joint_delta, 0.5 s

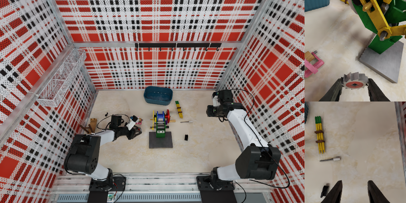R joints -4 82 73 -48 -1 0, 365 -326 196, 52 -1 -85, -5 -100 -2, 39. L joints -7 88 34 2 45 28, 304 144 74, 35 -75 -56, -82 -53 20, 40. Camera -125 52 895, 64 0 -77, -1 -100 0

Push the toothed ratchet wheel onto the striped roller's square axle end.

L551604578470754938488
